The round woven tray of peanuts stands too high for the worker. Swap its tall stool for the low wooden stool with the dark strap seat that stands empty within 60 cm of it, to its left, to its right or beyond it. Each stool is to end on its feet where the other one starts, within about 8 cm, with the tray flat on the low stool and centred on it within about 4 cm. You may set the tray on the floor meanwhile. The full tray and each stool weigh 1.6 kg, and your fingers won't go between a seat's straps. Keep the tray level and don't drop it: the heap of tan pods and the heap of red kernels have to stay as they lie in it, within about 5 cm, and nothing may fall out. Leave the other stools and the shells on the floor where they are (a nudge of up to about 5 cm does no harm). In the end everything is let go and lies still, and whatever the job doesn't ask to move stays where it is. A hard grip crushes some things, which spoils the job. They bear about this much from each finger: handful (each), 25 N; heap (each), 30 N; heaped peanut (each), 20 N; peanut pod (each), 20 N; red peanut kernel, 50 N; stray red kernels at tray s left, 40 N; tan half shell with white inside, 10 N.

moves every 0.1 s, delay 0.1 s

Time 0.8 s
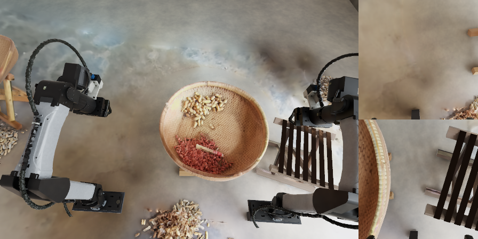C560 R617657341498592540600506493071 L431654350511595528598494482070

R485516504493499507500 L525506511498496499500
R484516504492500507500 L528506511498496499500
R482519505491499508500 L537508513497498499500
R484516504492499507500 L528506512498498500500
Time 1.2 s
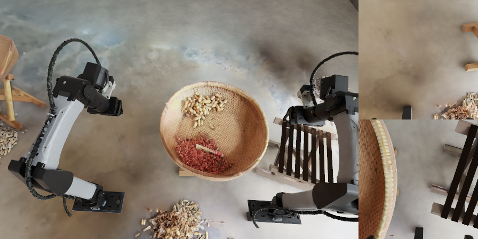C560 R614661343494593535599509493071 L439657352511597523598493483070

R484514503493499507500 L527507512497497500500
R483513503493500507500 L529507511497497500500
R481516504492499507500 L537509511497498500500
R484513503493499506500 L527509507497498500500
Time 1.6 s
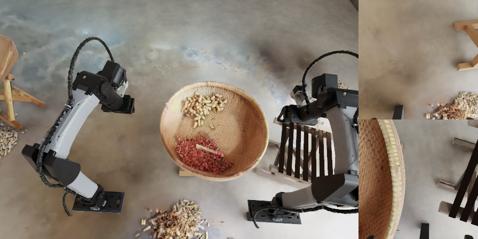C560 R610666345489595528599513494071 L452662356512598518598491483070

R484513503493499507500 L527510506496498500500
R483513503493500507500 L529509508496498500500
R481515505492499508500 L538511510496499499500
R484511503493499506500 L528511505496499500500
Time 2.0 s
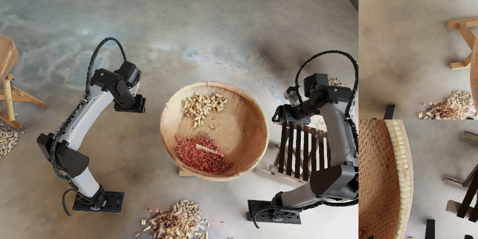C560 R606671347485596522598517494071 L462666359512598514598490484070

R485511504493500506500 L527512503495498500500
R484509504494500506500 L530511504495498499500
R483508504494499507500 L532509504495499499500
R483509504494499507500 L531513502494500499500
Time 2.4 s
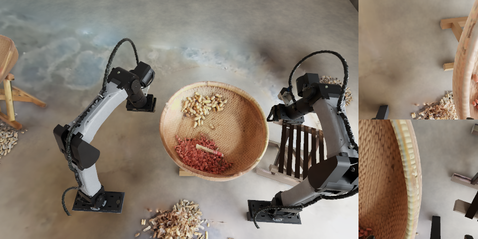C560 R603675349481597517598520493071 L471670362513599511598489484070

R485508503494499506500 L525512499494499500500
R486506502495500505500 L521510499495499500500
R488504501496500505500 L516506497496499500500
R489503500496500505500 L513506497496500500500
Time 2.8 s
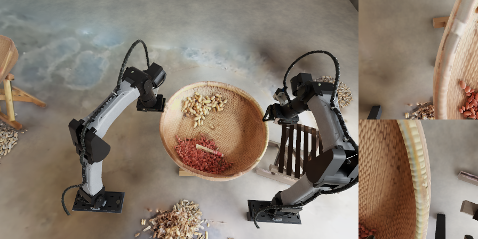C560 R601678350478597513597523493071 L478674363513599507598488485070

R489502500496500504500 L511505497496500500500
R490502500496500504500 L511505497496500500500
R490502500496499504500 L511506497496500500500
R490502499496499504500 L510506496496500501500
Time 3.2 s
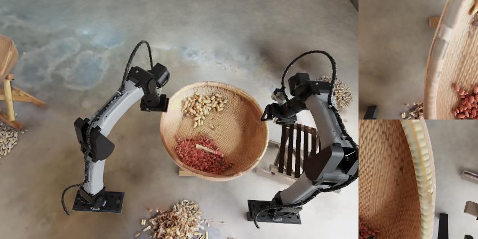C560 R600679351476596511597525492071 L481675364514599506598487485070

R490502498496500504500 L510506496496500501500
R490502498496500504500 L510506496497500501500
R491501498497500503500 L507505495497500500500
R492501497497499503500 L505504495497500500500
